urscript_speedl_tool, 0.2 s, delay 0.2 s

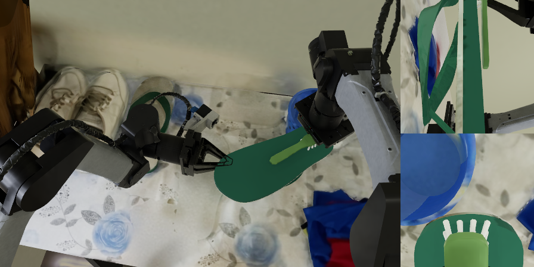R 234 661 396, 9 99 13, 49 6 -87, 25. L 53 693 352, 97 2 -26, 0 -100 -9, 10. Camera 799, 0 85 52, 100 0 0

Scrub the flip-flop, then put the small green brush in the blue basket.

speedl(in_tool([0.018, 0.002, 0.006, 0.00, 0.00, 0.00]), a=5) # right
rq_move(255) # right
speedl(in_tool([0.002, 0.000, 0.000, 0.00, 0.00, 0.00]), a=5) # left
rq_move(255) # left
